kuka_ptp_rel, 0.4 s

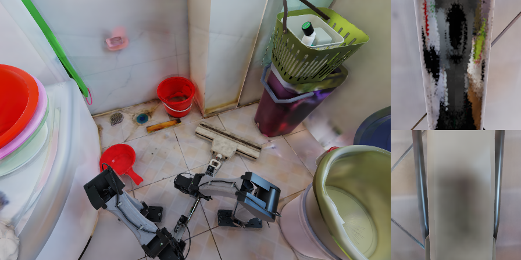R joints 68 84 40 -47 23 93, 132 -63 28, 35 -17 -92, -41 -91 1, 31. L joints -132 75 36 -41 -10 -107, -117 42 33, 4 -24 -97, -40 -89 20, 19. Camera -133 -32 957, 55 3 -84, 5 -100 0

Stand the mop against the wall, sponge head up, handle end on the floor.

R: PTP_REL {A1 1.09, A2 -0.18, A3 1.42, A4 -2.49, A5 1.99, A6 1.40}
R: GRIP(0.0)
L: PTP_REL {A1 -1.12, A2 0.59, A3 0.13, A4 -0.34, A5 -2.01, A6 -1.08}
L: GRIP(0.0)
